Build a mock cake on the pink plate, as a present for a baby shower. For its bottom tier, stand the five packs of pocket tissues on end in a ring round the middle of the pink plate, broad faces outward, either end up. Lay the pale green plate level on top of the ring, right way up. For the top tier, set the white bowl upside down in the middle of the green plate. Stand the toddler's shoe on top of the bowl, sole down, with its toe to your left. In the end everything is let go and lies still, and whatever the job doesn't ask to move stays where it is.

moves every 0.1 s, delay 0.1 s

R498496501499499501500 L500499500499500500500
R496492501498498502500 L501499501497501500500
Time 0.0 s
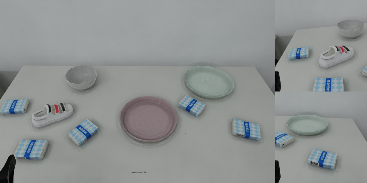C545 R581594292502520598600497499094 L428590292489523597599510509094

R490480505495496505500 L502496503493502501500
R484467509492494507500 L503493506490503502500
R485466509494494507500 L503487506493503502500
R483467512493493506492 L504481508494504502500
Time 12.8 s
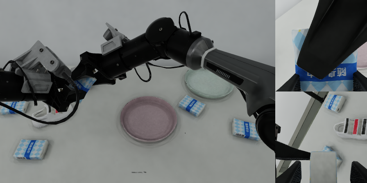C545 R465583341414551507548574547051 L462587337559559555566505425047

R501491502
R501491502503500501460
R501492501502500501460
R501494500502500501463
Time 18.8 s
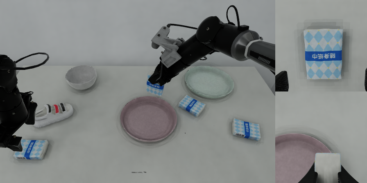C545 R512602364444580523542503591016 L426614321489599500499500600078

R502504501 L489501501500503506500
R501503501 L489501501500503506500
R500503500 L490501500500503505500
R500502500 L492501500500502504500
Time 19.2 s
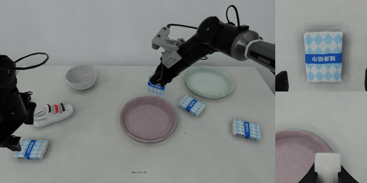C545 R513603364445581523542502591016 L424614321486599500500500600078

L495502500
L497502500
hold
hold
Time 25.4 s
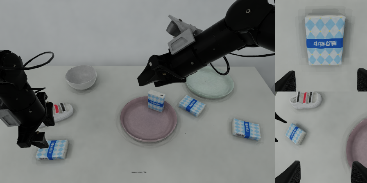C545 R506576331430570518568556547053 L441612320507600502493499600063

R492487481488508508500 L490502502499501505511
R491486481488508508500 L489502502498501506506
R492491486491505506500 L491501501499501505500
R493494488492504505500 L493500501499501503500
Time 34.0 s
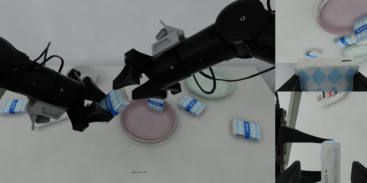C545 R492574320424563515565573521053 L484583319566571523470497595047

R489513505
R494508504
R497505503
R499502502
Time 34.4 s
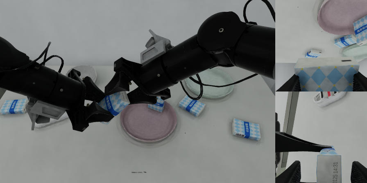C545 R489577321424563515565573520053 L484583319567571523470497595047

R500501502
hold
R501501502
R501500502502501499460
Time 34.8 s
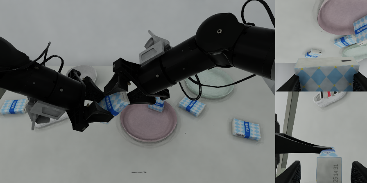C545 R488578321424563515565573520053 L484583319567571523470497595047

R501500501502501499460
R501501500501500499462
R501500500500500500481
R501499499500500500485 L500500499500501500532
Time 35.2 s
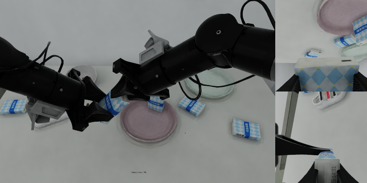C545 R488578322424563516565573521016 L484583319566571523470497595047

R501499499500500500485 L500501499500501500532
R501499499500500500485 L500500499499500500522
L500500499499500500505
L498499499
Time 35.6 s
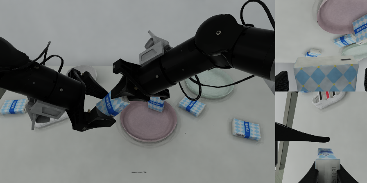C545 R489578322424564516566573521015 L484583319567571523470497595078

L496497499
L488490498
L481484495500500501500
R500500501 L469488500499500506500
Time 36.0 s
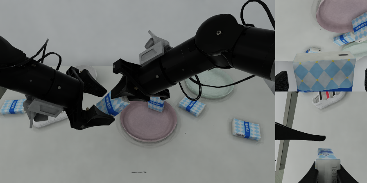C545 R489578322424563516565573521016 L482580319567570524470496595078

R500501502501500498490 L461496505498501510500
R500503503502499496490 L458507512497501513500
R500505505503499494490 L458516515496501515500
R500505507504498493490 L459523517496501516500
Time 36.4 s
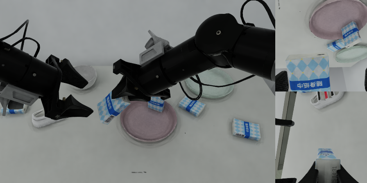C545 R489578322426565517567571522016 L470578323559577523471493596078

R499506506502498495490 L471519512497501512500
R500508507503498494490 L470518512497501512500
R500510509504498492490 L467519514497501513500
R500510511505498491490 L460522517496501516500
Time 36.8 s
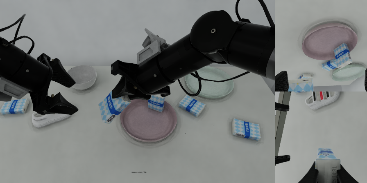C545 R489579323430569518571566526016 L461583328549584521473491596078

R500508509503499493490 L468518512497501513500
R500508510504499492490 L467518512497501513500
R500509511505498491490 L464519513497501514500
R501510513506498489490 L458521516497501517500
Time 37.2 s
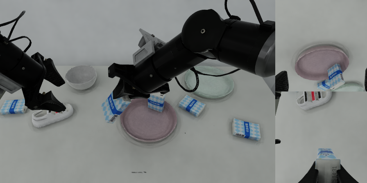C545 R489582325435574519576559529016 L452588333538590519475490596078

R501508511505498491490 L466517511497501514500
R501507512505499491490 L465516511497502514500
R501507513506499491490 L461517513497502515500
R502508514507499490490 L455519516497501518500
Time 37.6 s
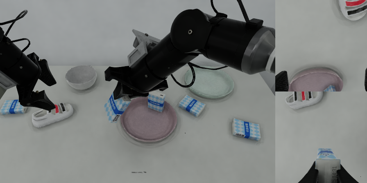C545 R489584328442579521580550533016 L443593339527595517477490597078

R502507512506499492490 L463515510498501515500
R502507513506498491490 L462513510498501515500
R502506514507498490490 L459514513498501517500
R502507515508498489490 L453515516498502519500
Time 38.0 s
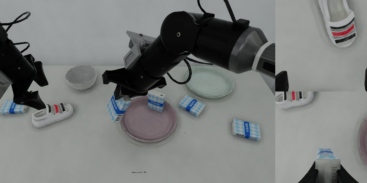C545 R490586330449583523583541537016 L434599344515598514480489597078

R503505513507499492490 L460511511498501516500
R503505514507499491490 L459510511498501516500
R503505515508499490490 L456510513498501518500
R504506517509498488490 L450512516498501520500
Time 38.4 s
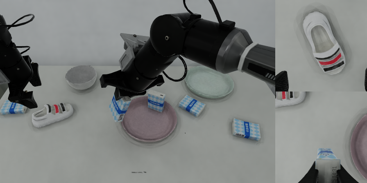C545 R490589332455586526586532540016 L425604349503599511483489598078

R504504514508498491490 L458507510499500517500
R504504514507499491490 L457506511499500517500
R504503516508499491490 L454505514499501519500
R505503517509499490490 L450505517500501520500
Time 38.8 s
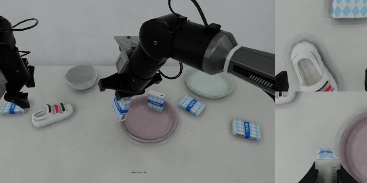C545 R490591335462588528587523543016 L416610354491599508484490598078

R505501514508499492490 L456502512500501518500
R505500513507499493490 L459499510500501517500
R504499513507499493490 L462496509500502516500
R504498513507499493490 L463494509501502515500
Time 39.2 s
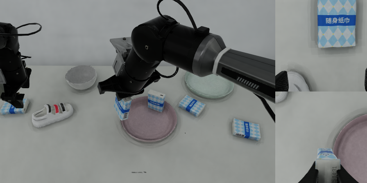C545 R490593337468589531588516545016 L408615358480598506486491599078

R505498512507499494490 L465492507501501514500
R505497511506500495490 L468491506501501513500
R505496511506500496490 L470489505501501513500
R505496511506500496490 L472488504501502513500
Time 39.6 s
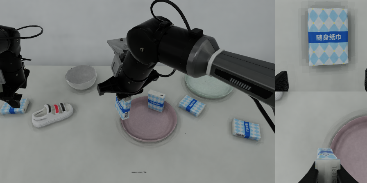C545 R490594337470590532588513546016 L404618360475597506487491599078

R505496510506500496490 L474486501501502511500
R504496511506500496490 L474485501501502511500
R504496511506499496490 L474485503501501511500
R505496511506499495490 L473485504501502512500
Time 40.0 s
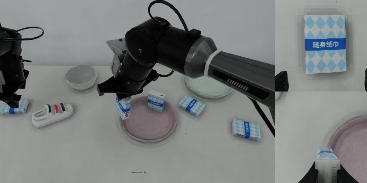C545 R490594338471590533588511546016 L402619361473596505487491599078

R505496510506499496490 L475485501501502511500
R505495509506500496490 L477484499501501511500
R505495509506500497490 L478483499502501510500
R505495509505500497490 L478483498501501510500
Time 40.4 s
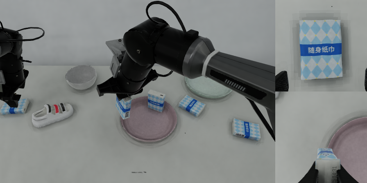C545 R491594339473590534588509547016 L401619362471596505487491599078

R503495508504500498490 L479483498501502509500
R502496506503500499490 L480483498501502509500
R501498503 L482484498501502508500
L487487499501502507500
